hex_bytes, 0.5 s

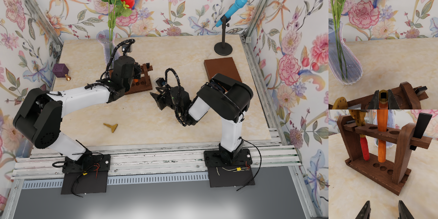R -55 750 501, -70 28 66, 68 0 73, 35. L -154 638 583, 5 36 93, 100 1 -5, 14. Camera 829, -1 88 47, 100 1 0

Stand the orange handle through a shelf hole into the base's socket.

8008008008008008009D37527FF841800800800FFF
